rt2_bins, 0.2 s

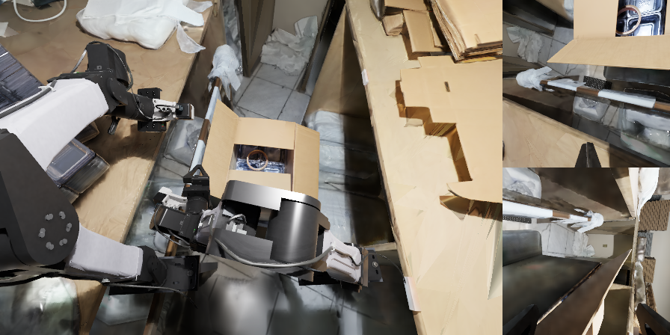R 252 138 -9, 91 5 -40, 40 -7 91, 92. L 399 198 111, 42 -39 -82, -87 7 -48, 0. Camera 22 6 602, 40 -4 -92, -4 -100 2

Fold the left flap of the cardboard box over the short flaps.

0 127 116 138 127 126 124 0 128 128 128 128 128 128 255
